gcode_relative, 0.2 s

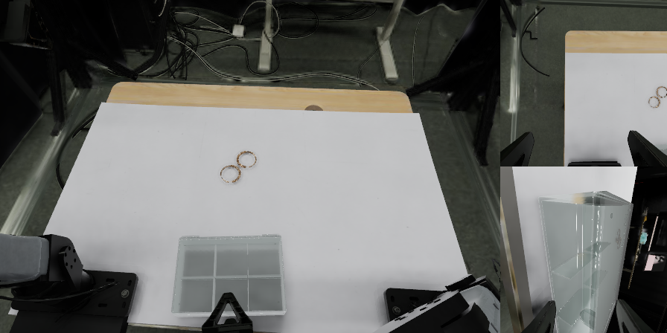R -21 44 43, 85 13 -50, 50 5 86, 58. L 271 352 319, 45 0 -89, 0 -100 0, 92. Camera -85 -3 579, 53 5 -84, 6 -100 -2

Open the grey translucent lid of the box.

T1 G91 G1 X0.9 Y0.4 Z9.3 A0.2 B0.1 C0.1 S57.3
